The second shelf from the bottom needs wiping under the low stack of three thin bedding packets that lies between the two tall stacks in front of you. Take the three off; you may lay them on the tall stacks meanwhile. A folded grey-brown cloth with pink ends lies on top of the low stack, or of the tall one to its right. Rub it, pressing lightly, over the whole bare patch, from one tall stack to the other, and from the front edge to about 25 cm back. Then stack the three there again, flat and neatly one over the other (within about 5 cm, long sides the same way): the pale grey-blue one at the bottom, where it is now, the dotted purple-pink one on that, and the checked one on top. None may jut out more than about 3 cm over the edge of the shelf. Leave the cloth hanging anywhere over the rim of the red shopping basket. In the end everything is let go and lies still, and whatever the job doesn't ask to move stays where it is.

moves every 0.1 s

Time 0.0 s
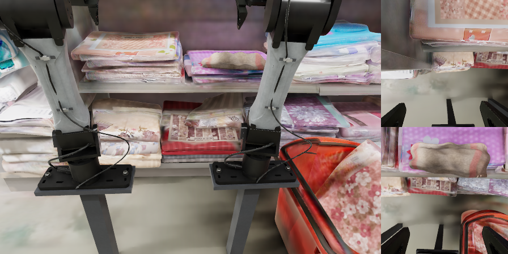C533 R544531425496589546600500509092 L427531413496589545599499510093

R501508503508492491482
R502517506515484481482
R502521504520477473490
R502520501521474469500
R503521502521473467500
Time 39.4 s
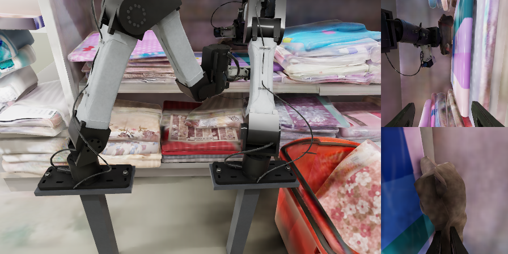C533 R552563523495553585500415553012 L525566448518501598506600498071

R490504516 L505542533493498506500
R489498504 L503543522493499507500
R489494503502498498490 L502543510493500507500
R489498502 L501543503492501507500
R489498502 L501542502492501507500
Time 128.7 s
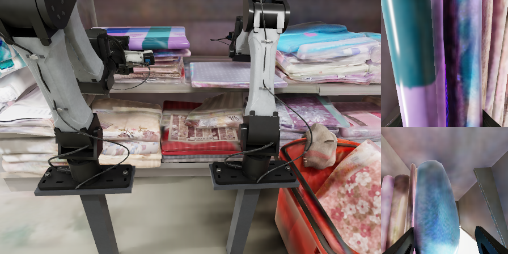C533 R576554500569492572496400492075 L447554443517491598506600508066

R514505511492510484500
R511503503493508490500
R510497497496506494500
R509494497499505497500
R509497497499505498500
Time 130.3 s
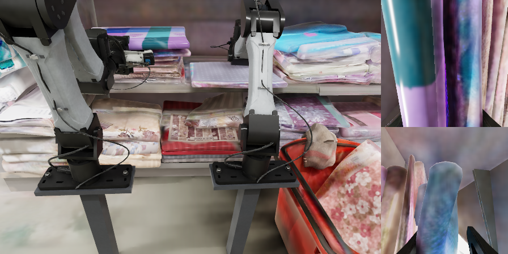C533 R579555502573488567484401500045 L447554443517491598506600508066

R501500500500500500460
R500500500500499500465
R500502500500499500475
R500502500500499501475
R500502499500500501476
R500502499
R502499497
R503496495
R506495490
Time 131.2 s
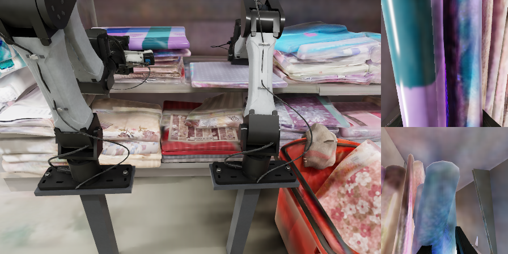C533 R579554502573488567483401500025 L447554443517491598506600508066

R510493485
R514492479501499502490
R517491476
R520491473
R523490472501503502490
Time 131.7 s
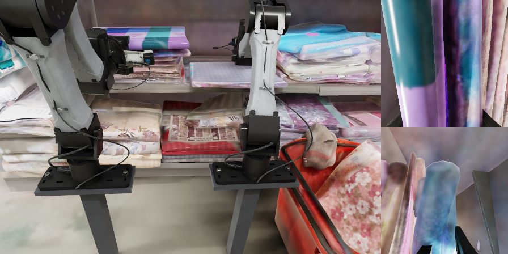C533 R580554498568490573484401501025 L447554443517491598506600508066

R526490469502504502490
R529489467502505502490
R527490472502507502490
R523490477503508502490
R520491481503509502490
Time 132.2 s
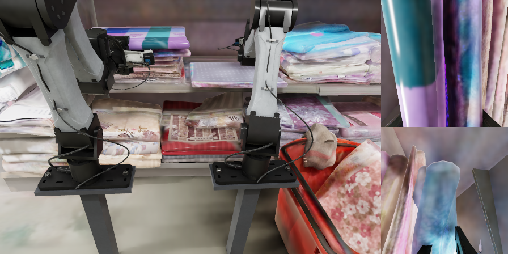C533 R583553494565491576485401501025 L447554443517491598506600508066

R519491482503509502490
R519491482503509502490
R519491482503509502490
R518492483503509501490
R518492484503510501490
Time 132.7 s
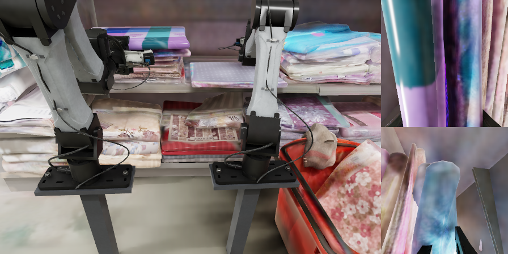C533 R584553492565491575485401501025 L447554443517491598506600508066

R516492486502509501490
R511493490502507501490
R504494494502504501490
R498497499
R495497502
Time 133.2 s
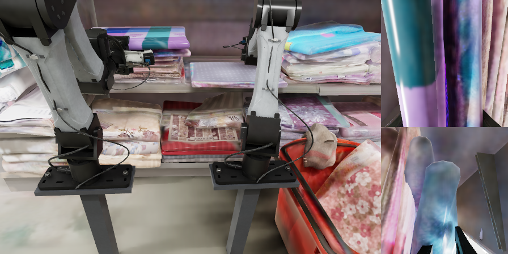C533 R589552489572490569486401501024 L447554443517491598506600508066

R494498503
R494498503
R495498507501501500490
R495499511501504500490
R495499515502506500490
R495501520502507499490
R493504523500507499490
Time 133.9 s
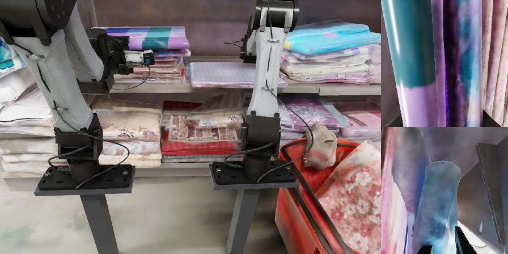C533 R591550489579489561487401498024 L447554443517491598506600508066

R492506524499506498490
R488507522498502498490
R486508519497498498490
R485506518497496498527
R485504518497495498527
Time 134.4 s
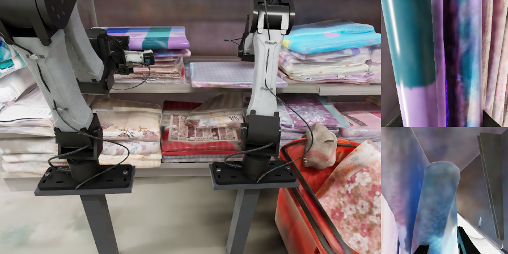C533 R592548491584487552487401496039 L447554443517491598506600508066

R486506518496495498521
R485516519493492498500
R473517514493492498500
R461519509493492498500
R453520501492492497500
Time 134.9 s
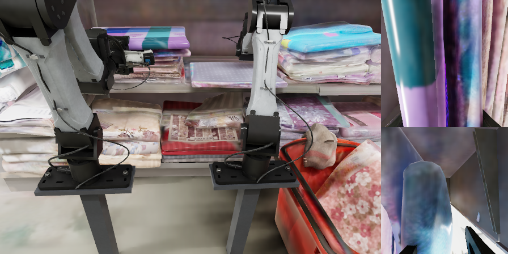C533 R589548489585487550488401495050 L447554443517491598506600508066

R447519498492490497500
R455513487492486496460
R467503476494482496460
R481499463494477496480
R488501459494472496500
